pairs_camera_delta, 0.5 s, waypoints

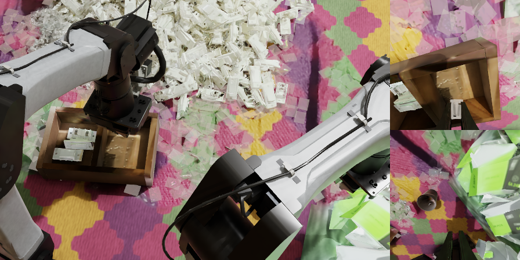R 226 78 739, -2 48 88, 62 69 -37, 9. L -132 1 899, -1 50 86, 94 31 -17, 13. Camera 870, 0 -47 -88

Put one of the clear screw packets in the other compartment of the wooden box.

R: position x=+1 y=+0 z=+0 rotation rx=-0.1 ry=+0.3 rz=-0.3 grip=-1 | L: position x=-8 y=+1 z=+0 rotation rx=+1.0 ry=+0.7 rz=+0.8 grip=-13
